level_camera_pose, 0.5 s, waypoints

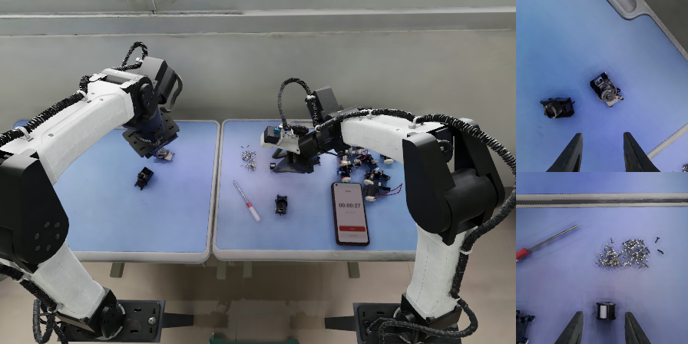R 47 677 366, -69 72 -2, 0 4 100, 37. L -244 612 377, -18 97 18, 72 0 70, 37. Camera 703, 0 89 45, 100 0 0
R512669341431572498500504600037 L439653344482597518572500570037

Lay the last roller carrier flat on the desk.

R511674341430571500501501600036 L439653344483597518572500569037
